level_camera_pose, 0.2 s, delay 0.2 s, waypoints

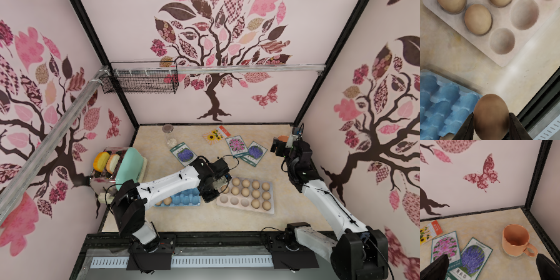R 348 619 510, 14 27 95, 99 4 -15, 94. L -12 756 303, 8 99 6, 50 1 -87, 39. Camera 888, -1 77 64, 100 1 0
R587655378514527595599504485094 L497689326508599506550501413039

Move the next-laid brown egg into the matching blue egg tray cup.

R587655378514526595599504485094 L479689328514598515551506414034
